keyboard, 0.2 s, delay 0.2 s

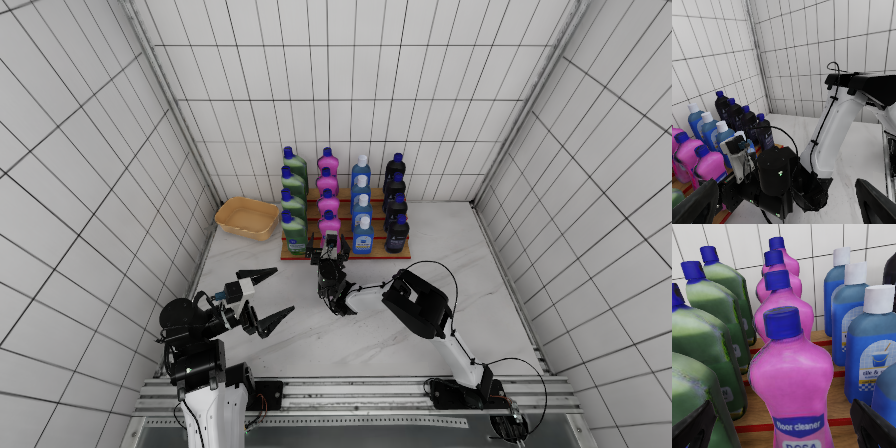R -33 714 543, -2 -6 100, 99 14 3, 92. L -127 544 267, 87 -3 49, 49 14 -86, 91. Camera 889, 0 76 64, 100 1 0

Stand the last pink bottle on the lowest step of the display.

R> r3
